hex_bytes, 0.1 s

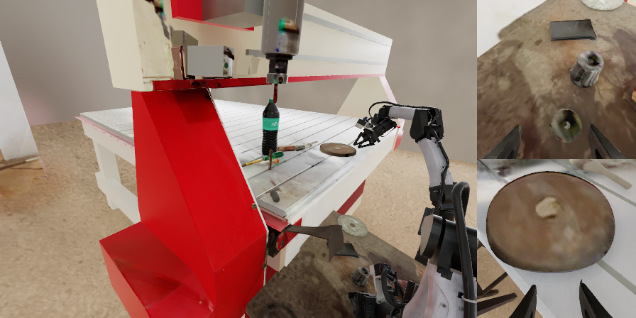R 648 373 1162, -77 64 0, 0 -1 100, 40. L 359 607 456, -5 51 86, 99 14 -2, 66. Camera 605, 0 37 93, 100 0 0

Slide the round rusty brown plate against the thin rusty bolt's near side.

7CF7F182780F7FC80EA6B8847FE78D7F07DE7D0464
